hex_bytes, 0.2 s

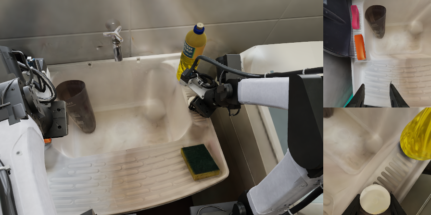R 182 645 410, -30 87 39, 61 -14 78, 41. L -187 473 230, -8 90 42, 99 1 16, 36. Camera 902, 9 86 51, 99 -11 0

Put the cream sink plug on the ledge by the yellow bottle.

800800800800800800C1C8008008008008008009A9
